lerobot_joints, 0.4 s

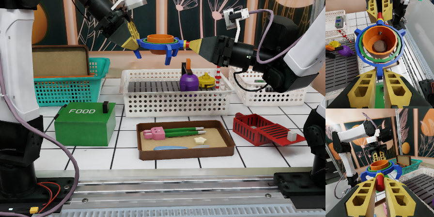R joints 28 73 16 72 -46 24, 223 -57 245, 28 94 17, 94 -24 -22, 14. L joints -20 97 96 -82 44 81, 258 84 241, -17 -68 -72, -97 25 0, 9. Camera -572 51 403, 93 -4 -37, -4 -100 0
{"right_j1.pos": 27.9, "right_j2.pos": 73.0, "right_j3.pos": 15.7, "right_j4.pos": 72.2, "right_j5.pos": -45.6, "right_j6.pos": 24.4, "right_grip.pos": 15, "left_j1.pos": -20.4, "left_j2.pos": 96.8, "left_j3.pos": 95.7, "left_j4.pos": -82.4, "left_j5.pos": 44.1, "left_j6.pos": 80.6, "left_grip.pos": 10}

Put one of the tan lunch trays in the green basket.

{"right_j1.pos": 30.0, "right_j2.pos": 74.6, "right_j3.pos": 18.2, "right_j4.pos": 69.7, "right_j5.pos": -45.8, "right_j6.pos": 22.9, "right_grip.pos": 0, "left_j1.pos": -22.1, "left_j2.pos": 97.0, "left_j3.pos": 95.7, "left_j4.pos": -81.4, "left_j5.pos": 51.2, "left_j6.pos": 80.9, "left_grip.pos": 0}
